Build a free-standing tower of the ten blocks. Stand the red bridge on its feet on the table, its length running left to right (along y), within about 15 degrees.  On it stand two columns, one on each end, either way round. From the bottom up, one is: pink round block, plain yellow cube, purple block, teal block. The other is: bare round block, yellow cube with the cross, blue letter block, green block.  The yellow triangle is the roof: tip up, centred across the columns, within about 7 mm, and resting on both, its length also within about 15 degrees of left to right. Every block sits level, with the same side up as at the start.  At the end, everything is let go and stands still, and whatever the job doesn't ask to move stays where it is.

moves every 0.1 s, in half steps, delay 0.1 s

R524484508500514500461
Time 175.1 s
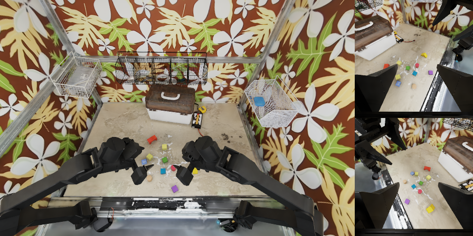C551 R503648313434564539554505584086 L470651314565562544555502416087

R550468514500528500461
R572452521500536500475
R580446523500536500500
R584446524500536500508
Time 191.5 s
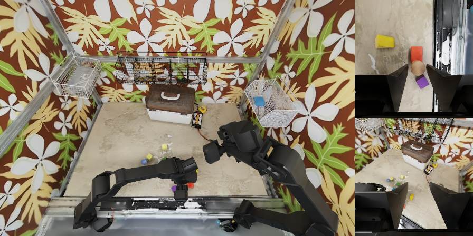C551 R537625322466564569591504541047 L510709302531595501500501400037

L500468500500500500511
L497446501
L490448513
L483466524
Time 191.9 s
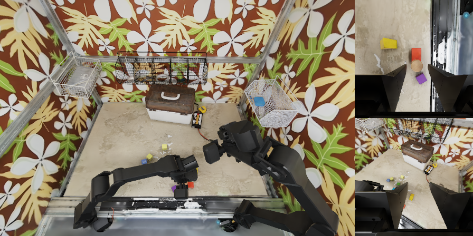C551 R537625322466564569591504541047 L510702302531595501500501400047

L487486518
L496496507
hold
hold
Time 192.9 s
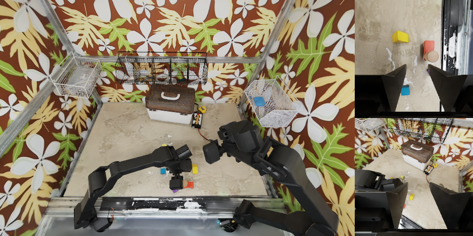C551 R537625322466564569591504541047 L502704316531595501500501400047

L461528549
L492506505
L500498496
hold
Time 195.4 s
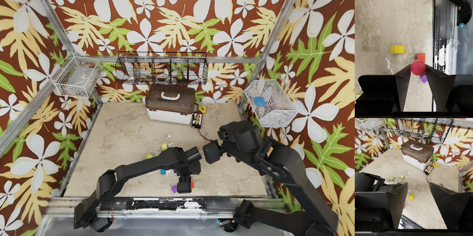C551 R537625322466564569591504541047 L514694306531595501500501400027

L505496496
hold
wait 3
L505508496
L512514488
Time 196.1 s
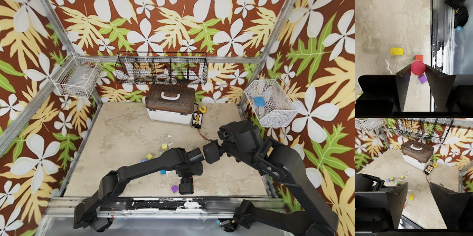C551 R537625322466564569591504541047 L515693305531595501500501400027

L513520487
L512520488
L511520490
L510522492
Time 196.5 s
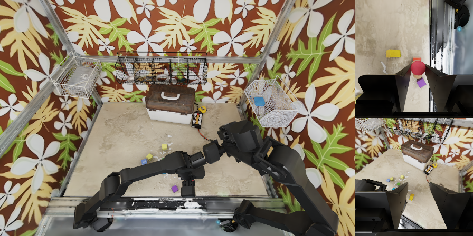C551 R537625322466564569591504541047 L518697303531595501500501400027

L506522494
L504524498
L500526500
L499524502
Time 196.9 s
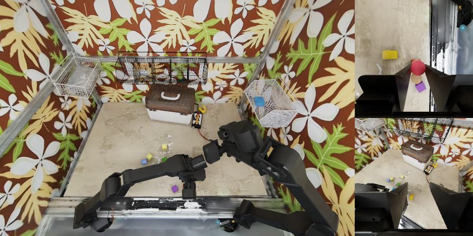C551 R537625322466564569591504541047 L519702302531595501500501400027

L500524500
L503524499
L500520500
L500518500
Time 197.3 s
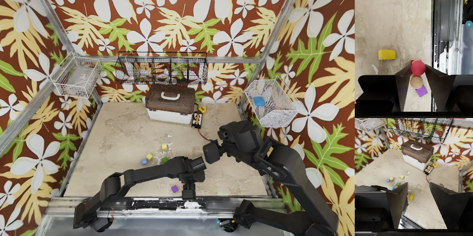C551 R537625322466564569591504541047 L519706302531595501500501400027

L500512500
L500506500
L500502500500502500514
L500502500500502500506
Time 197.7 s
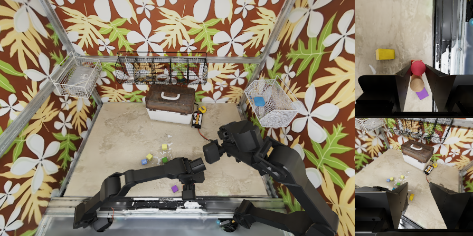C551 R537625322466564569591504541047 L519709302531595501500501400028

L500498500500500500516
L500494500500500500508
L500468500500500500511
L500442500
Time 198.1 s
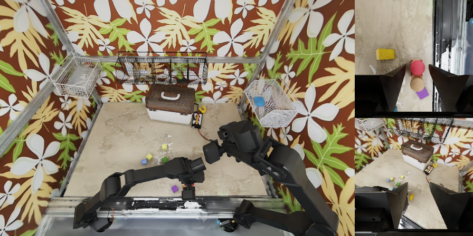C551 R537625322466564569591504541047 L519708302531595501500501400049

L493446515501494487500
L486464527501488475500
L489484521502490482500
L496494507500496493500
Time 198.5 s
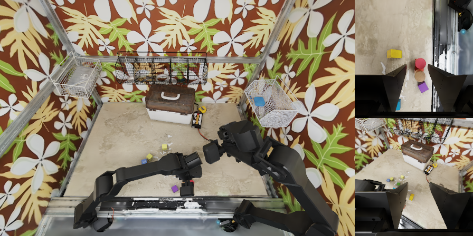C551 R537625322466564569591504541047 L517699306540592503504502400046

hold
hold
hold
hold
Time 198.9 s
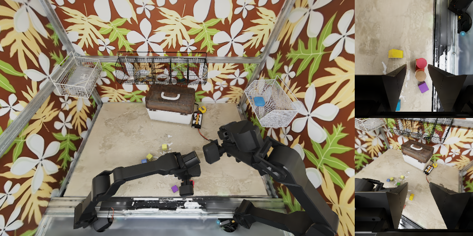C551 R537625322466564569591504541047 L517699305541591503505501400046

hold
L496502514
L480508551
L457520600498498499500
L435528639499498497500
L412534657499496494500
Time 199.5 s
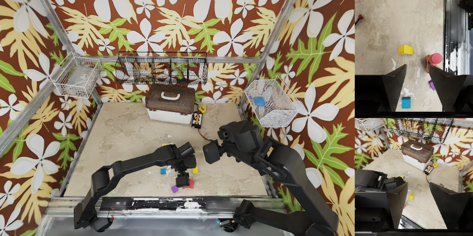C551 R537625322466564569591504541047 L511701319542591503506501400046

L394534660501496491500
L385532648502496489500
L388528624503498492500
L408520591503498492500
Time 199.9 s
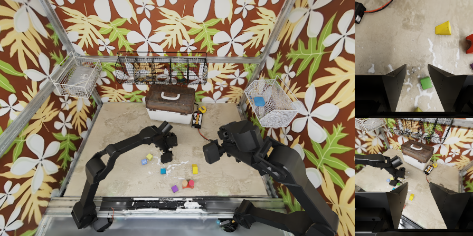C551 R537625322466564569591504541047 L490707350547588505510501400046

L441512553501498494500
L476508520
L496502502
hold
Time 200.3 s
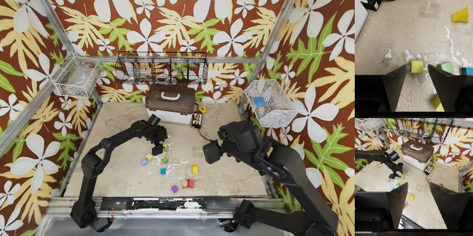C551 R537625322466564569591504541047 L479709360550586506511501401046

hold
hold
L502512501502502501500
L502522501
L500528500
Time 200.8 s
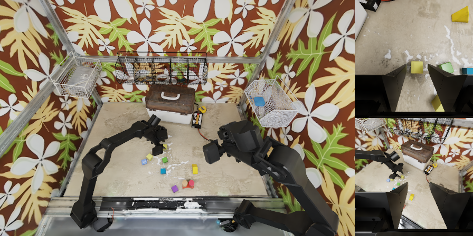C551 R537625322466564569591504541047 L480710360550586506511501401046

L498526499
L498522499501500503487
L500518500501500503487
L500508500500500500483
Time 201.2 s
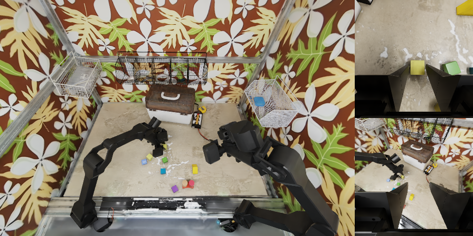C551 R537625322466564569591504541047 L480715360549587507510502401037

L499504497500500500489
L498490499500500500492
L498478499500500500493
L500454500500500500493
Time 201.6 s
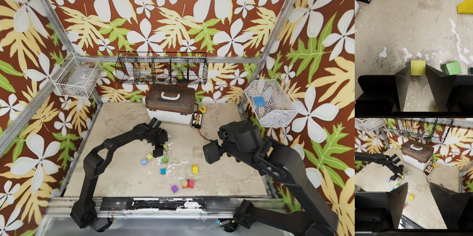C551 R537625322466564569591504541047 L480715360549587507510502401027

L500436500500500500493
L498416499
L501404498
L501438498
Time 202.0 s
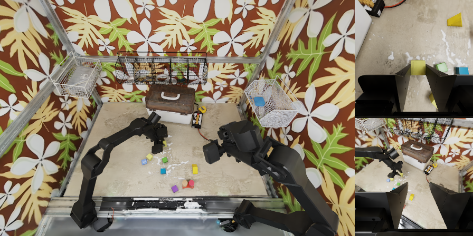C551 R537625322466564569591504541047 L480701360549587507510502401027

L500478500
hold
L497502501500500500504
hold
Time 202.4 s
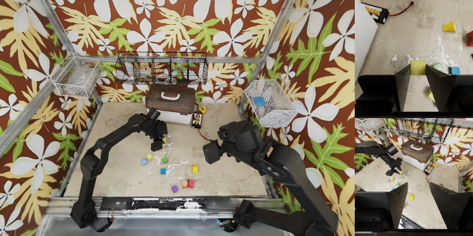C551 R537625322466564569591504541047 L480696360549587507510502401027

L500498500500500500490
hold
L500500500500500500504
hold
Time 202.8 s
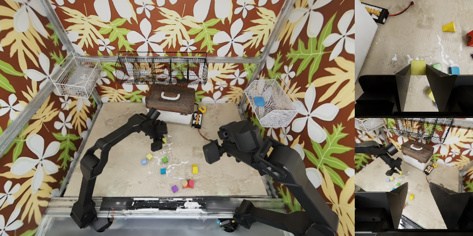C551 R537625322466564569591504541047 L480696360549587507510502401026

hold
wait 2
L512500491
L545502462500502500500
L582504421499506502500
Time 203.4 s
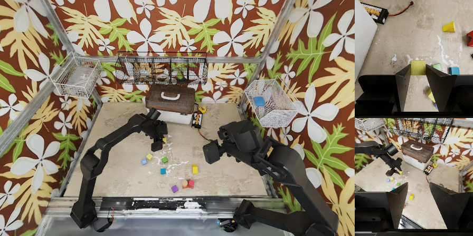C551 R537625322466564569591504541047 L480696359549587507510502401026

L613504382499508502500
L624502353499510502500
L619502334500508500500
L604500327501508498500
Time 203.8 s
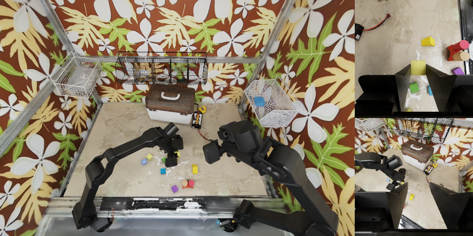C551 R537625322466564569591504541047 L500697338548588504505502400026

L583500340499506497500
L558498369499506497500
L531500420
L510498469
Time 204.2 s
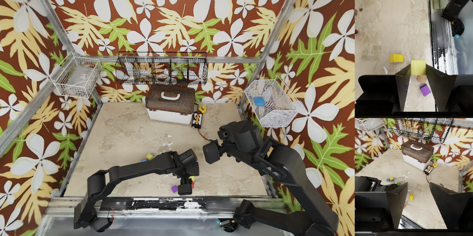C551 R537625322466564569591504541047 L519697304549587501499502400026

L500500496
hold
hold
hold
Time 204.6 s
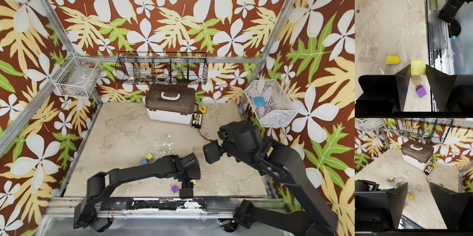C551 R537625322466564569591504541047 L519697302549587502500502400026

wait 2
L500506500
L499514502
L500518500
L501516503
L501514503
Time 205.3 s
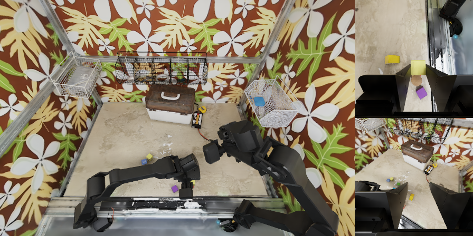C551 R537625322466564569591504541047 L519699302550587502500502400026

L500510500
L500506500500500500514
L500502500500500500507
L500500500500500500516
